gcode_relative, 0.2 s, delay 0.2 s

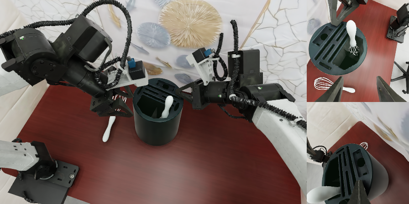R 286 -55 225, 12 85 -52, 76 -42 -50, 0. L 189 62 266, 9 -63 -77, -94 -30 14, 56. Camera -28 -64 717, 46 13 -88, 27 -96 0

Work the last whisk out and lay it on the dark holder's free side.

T1 G91 G1 X0.4 Y0.0 Z0.0
T2 G91 G1 X10.7 Y-18.1 Z-5.8 A-0.3 B-0.2 C-1.4 S56.2
